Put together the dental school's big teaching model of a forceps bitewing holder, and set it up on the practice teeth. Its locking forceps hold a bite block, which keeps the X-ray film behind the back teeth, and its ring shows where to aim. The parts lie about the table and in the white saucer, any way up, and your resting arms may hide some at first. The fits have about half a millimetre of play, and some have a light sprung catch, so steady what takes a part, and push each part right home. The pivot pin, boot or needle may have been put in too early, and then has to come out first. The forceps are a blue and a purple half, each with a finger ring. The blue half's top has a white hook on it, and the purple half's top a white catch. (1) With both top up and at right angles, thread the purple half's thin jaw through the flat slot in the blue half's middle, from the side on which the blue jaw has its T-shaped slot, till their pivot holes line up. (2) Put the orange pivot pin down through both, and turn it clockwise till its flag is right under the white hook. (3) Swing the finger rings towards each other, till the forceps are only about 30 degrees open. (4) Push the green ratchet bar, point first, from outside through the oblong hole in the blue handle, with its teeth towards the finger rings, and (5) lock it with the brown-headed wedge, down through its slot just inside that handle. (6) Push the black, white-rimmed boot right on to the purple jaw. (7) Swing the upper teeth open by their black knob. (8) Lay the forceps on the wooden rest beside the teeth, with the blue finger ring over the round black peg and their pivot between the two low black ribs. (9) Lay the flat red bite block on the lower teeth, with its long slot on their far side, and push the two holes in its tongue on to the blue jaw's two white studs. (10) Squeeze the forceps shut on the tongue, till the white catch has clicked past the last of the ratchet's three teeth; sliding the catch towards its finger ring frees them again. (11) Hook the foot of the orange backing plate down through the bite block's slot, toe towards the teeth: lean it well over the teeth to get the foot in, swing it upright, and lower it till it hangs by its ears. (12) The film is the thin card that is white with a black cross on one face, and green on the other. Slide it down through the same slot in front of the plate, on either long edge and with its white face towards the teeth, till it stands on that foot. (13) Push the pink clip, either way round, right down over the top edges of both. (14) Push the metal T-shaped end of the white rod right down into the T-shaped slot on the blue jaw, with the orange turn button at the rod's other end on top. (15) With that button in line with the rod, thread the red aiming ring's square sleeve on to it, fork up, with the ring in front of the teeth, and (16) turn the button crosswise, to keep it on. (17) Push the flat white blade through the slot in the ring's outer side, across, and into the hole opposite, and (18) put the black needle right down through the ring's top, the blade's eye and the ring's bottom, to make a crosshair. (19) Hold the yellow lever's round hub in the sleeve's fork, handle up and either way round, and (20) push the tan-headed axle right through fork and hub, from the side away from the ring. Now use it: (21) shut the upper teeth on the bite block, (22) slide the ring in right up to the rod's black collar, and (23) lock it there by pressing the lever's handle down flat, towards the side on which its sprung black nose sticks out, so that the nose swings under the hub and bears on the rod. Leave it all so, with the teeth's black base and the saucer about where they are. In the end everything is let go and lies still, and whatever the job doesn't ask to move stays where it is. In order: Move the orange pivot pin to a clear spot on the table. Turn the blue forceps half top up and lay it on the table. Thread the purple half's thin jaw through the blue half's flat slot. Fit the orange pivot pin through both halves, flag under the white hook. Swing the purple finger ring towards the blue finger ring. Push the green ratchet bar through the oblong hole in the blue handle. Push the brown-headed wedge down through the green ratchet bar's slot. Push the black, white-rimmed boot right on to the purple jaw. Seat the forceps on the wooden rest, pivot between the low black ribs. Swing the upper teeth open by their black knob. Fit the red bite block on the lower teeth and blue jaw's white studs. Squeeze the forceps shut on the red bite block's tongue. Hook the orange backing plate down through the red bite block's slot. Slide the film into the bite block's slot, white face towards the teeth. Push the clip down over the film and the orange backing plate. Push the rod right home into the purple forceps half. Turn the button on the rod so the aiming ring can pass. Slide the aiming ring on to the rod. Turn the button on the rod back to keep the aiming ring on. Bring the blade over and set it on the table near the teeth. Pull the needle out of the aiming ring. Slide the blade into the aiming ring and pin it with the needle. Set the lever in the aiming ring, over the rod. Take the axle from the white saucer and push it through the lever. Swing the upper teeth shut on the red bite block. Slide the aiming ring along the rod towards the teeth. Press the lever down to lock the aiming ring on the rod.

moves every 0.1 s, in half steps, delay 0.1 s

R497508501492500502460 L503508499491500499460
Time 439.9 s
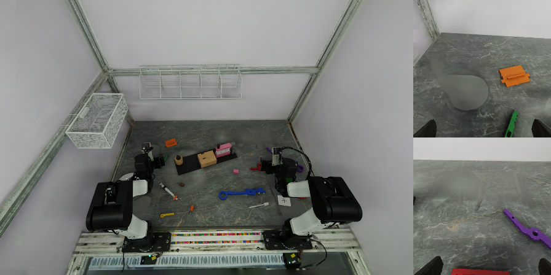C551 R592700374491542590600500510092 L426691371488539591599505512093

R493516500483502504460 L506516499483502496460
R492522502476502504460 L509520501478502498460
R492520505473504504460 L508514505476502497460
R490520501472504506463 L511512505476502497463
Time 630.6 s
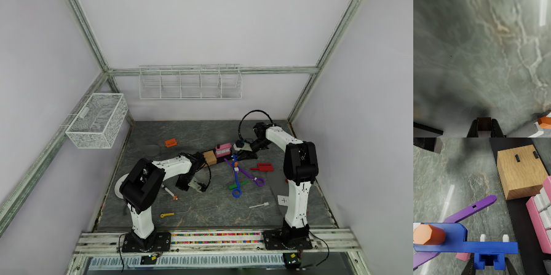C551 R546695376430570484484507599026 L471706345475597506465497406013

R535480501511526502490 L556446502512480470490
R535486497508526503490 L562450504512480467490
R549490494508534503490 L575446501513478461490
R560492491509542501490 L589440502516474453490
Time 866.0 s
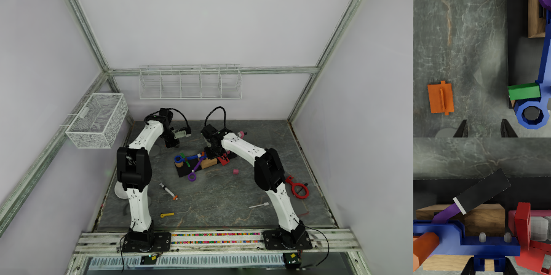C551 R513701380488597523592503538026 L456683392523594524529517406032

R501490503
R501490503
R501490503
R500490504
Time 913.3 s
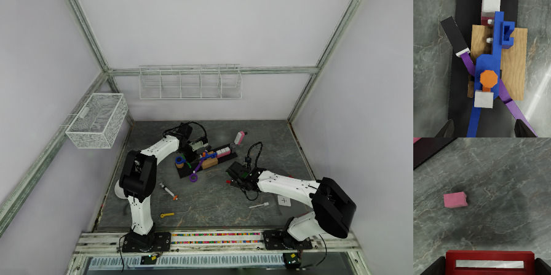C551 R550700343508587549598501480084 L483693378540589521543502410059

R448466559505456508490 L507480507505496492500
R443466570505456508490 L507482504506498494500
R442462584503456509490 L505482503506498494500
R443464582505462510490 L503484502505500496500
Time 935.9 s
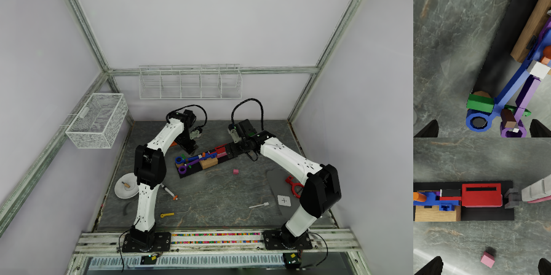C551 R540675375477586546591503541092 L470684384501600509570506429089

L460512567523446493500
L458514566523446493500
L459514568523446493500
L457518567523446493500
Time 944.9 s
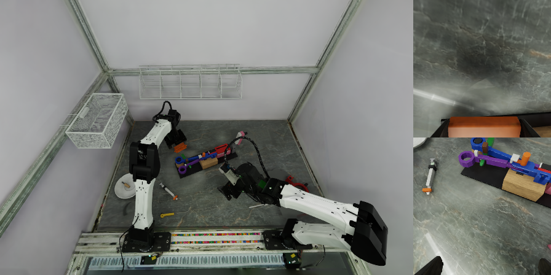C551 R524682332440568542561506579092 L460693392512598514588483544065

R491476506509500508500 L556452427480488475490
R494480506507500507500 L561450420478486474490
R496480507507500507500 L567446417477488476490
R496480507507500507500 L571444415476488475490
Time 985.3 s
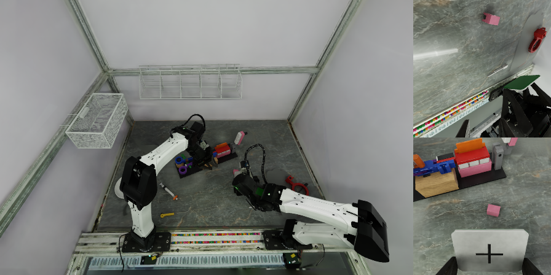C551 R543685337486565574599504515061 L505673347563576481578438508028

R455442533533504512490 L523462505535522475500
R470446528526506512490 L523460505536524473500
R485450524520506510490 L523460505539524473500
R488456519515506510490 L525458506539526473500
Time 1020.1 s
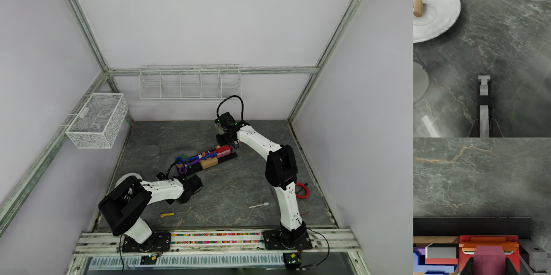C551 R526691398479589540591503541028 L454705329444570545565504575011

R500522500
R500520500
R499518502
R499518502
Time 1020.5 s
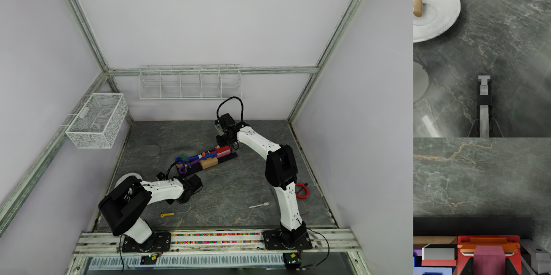C551 R526693398479590539591503541028 L454705329445570545565504575011

R500520500
R500516500
R500512500
R502510497
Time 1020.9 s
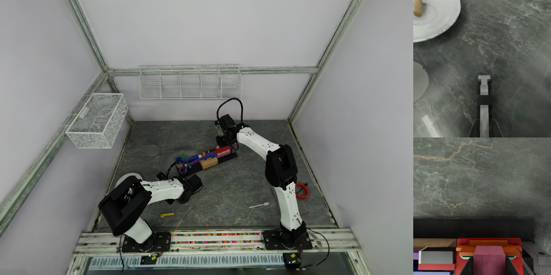C551 R526694398479589540591503541028 L454705329445570545565504575011

R502510497
R502510497
R503510495
R503508495
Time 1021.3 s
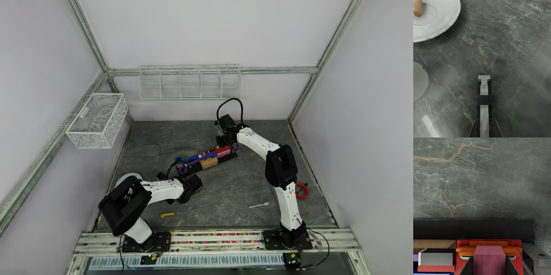C551 R525694399478589541591503541028 L454705329445570545565504575011

R503508492
R503504492
R500498496
R500498496
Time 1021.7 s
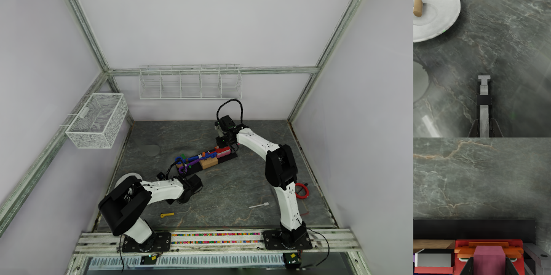C551 R526695398479589540591503541028 L454705329445570545565504575011

R502498497
R502498497
R500498496
R500498496
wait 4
R501498498497500501514
R501498498497500501508
R500496500500500500505
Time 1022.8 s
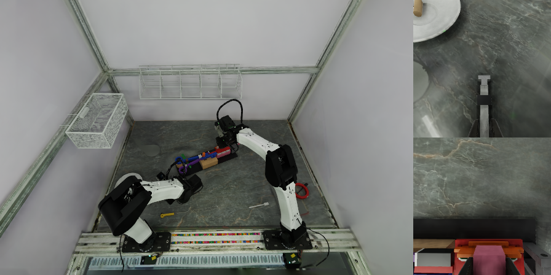C551 R527696396480591537591503541038 L454705329445570545565504575011

R495490511505500503500
R492488516507500504500
R492488516507500504500
R493488515507500504500
R499462502507500504500
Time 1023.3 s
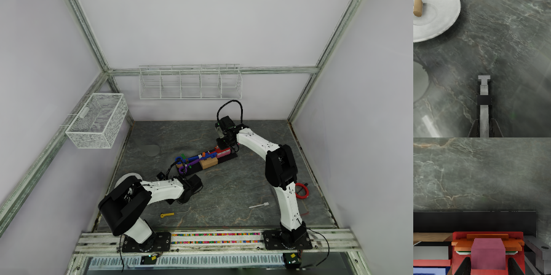C551 R527696396480591537591503541036 L454705329445570545565504575011

R506438487505500503500
R507440485
R506450487
R504470491
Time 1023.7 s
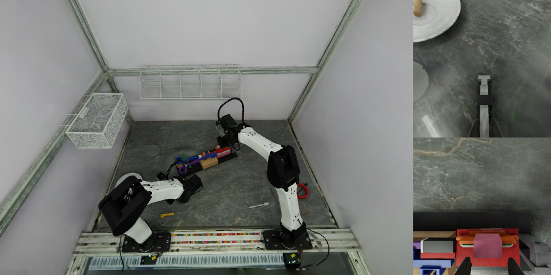C551 R527690396479589540591503541036 L454705329445570545565504575011

R503490492
R503496492
R500494496
R498494499
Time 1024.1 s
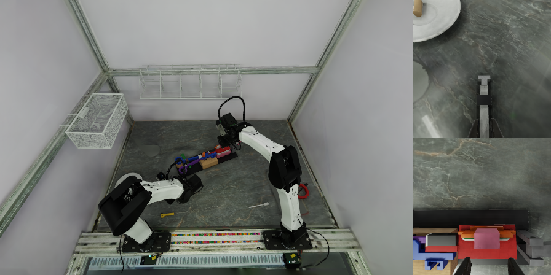C551 R528690395480590538591503541036 L454705329445570545565504575011

R497492501
R499492502
R499494502
R499496502
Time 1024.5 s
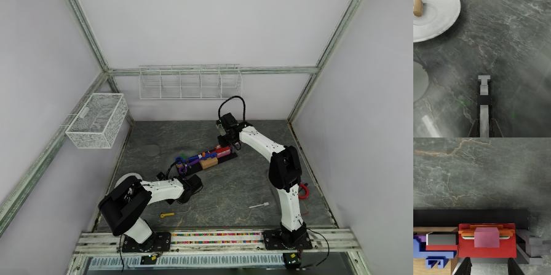C551 R528689395479590539591503541036 L454705329445570545565504575011

hold
hold
hold
L500500500500500500532
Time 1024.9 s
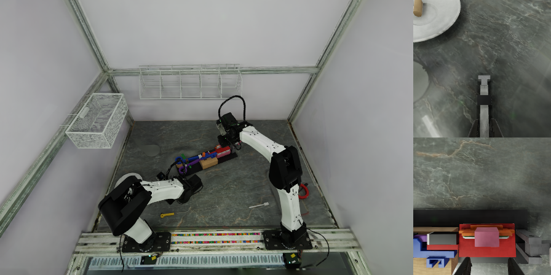C551 R528689395479590539591503541036 L454705329445570545565504575011

L500500500500500500532
L502500501500500500517
L502500501
hold
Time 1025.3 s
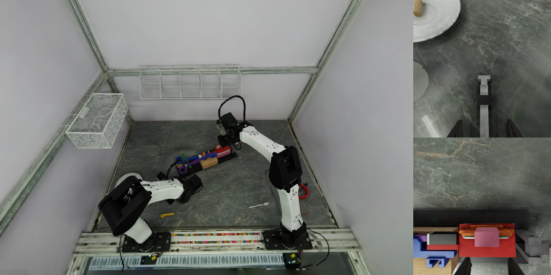C551 R528688395479590539591503541036 L454705329445570545566504575042

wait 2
L498510511502502501500
L496518521506504502500
L489522521503502502500
L477524514
L475522510
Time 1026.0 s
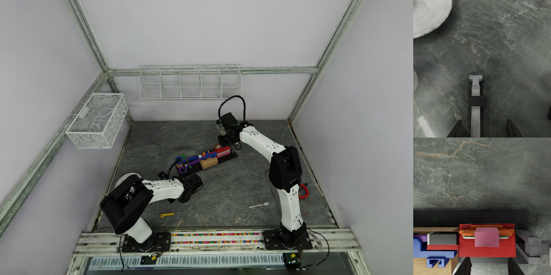C551 R528688395479590539591503541036 L454707331446571546566502575042

L478520508501500506500
L482516510
L480516509
L477516509
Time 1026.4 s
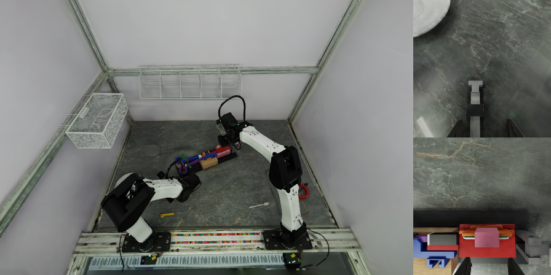C551 R528688395479590539591503541036 L453709333446571546566501575042

L477516507501502506500
L475516505500500507500
L475516503500500507500
L478512500500498507500
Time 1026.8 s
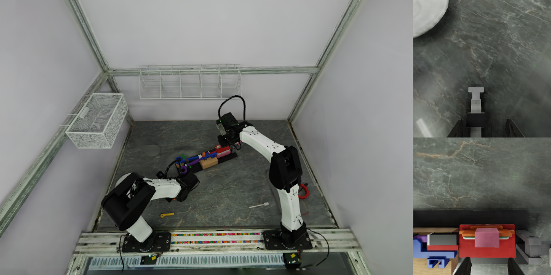C551 R528688395479590539591503541035 L451711334446571546566502575042

L482508498500498507500
L484506499
L484504499
L484502499
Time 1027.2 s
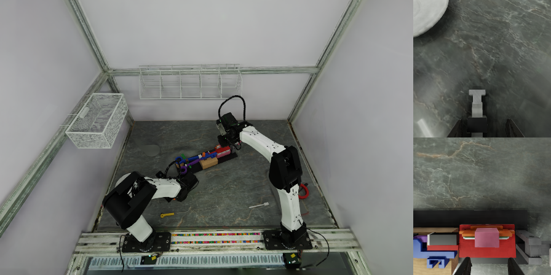C551 R528688395479590539591503541035 L450712334446571546566503575042

L485502497
L488502497
L491502499
L496500500
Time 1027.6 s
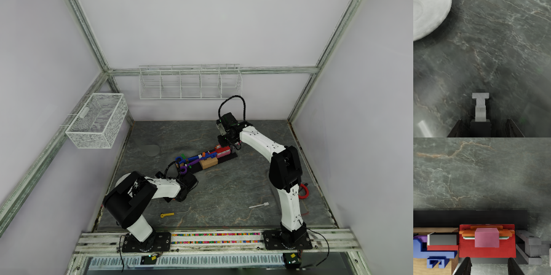C551 R528688395479590539591503541035 L449713333444569546566504575042

hold
hold
hold
hold
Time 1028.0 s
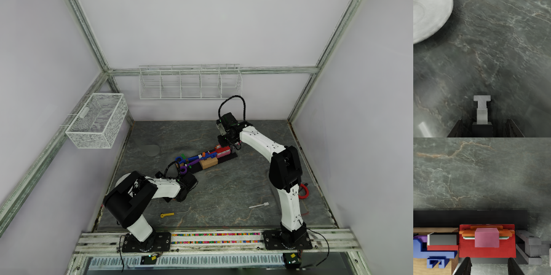C551 R528688395479590539591503541035 L449712334443569546566504575042

L500500500498500499466
L500500500498502499466
L500500500498502499483
L501500498499500497492
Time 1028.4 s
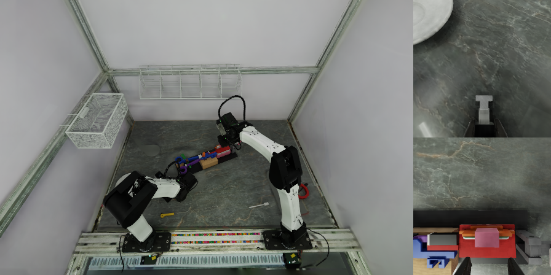C551 R528688395479590539591503541035 L449712334443568546566504575017

L501502498499500497492
L501502498499500497492
R516496489494508501500 L495486492497500501490
R533492478489516502500 L491472487492500505490
R548486466483524504500 L489460481488500507490
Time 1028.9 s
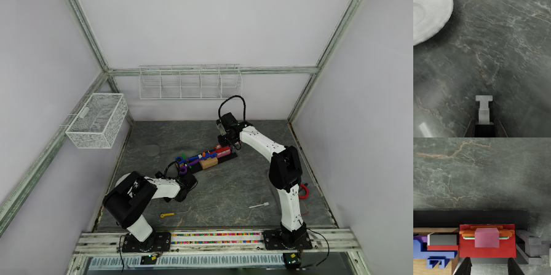C551 R528688395479590539592504540035 L448711333443568545566505575017

R560480458478528505500 L487452480487500509490
R570484454478530505500 L512442500493502503490
R571494453479528503500 L536436518498506499490
R572506451479528503500 L555432533502508497490
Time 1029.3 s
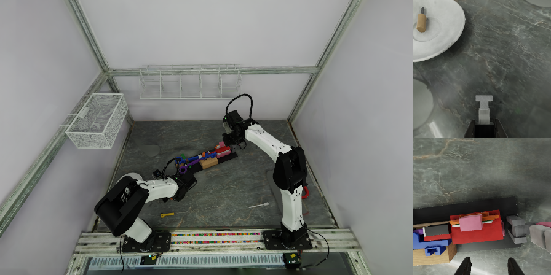C551 R536685391481592536596509527035 L448704333441568543566509574017

R556508457482522503500 L548446526502508497490
R556510457482522503500 L553456525499510497490
R560510455479524503500 L558462525498510499490
R570512447476528504500 L574460536498514499490
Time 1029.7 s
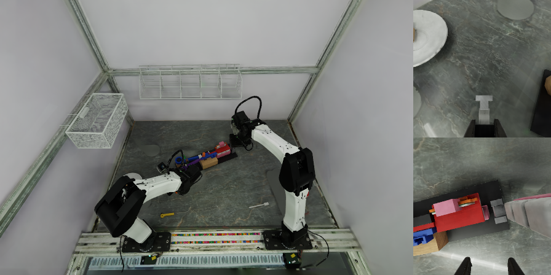C551 R544686387483593531598512515035 L456696338445568548570506571017

R557508456480522501500 L558472528498510499490
R556510453480524501500 L559478526498512499490
R557512451479524503500 L563482528497512501490
R567516443476528504500 L581478537497516501490
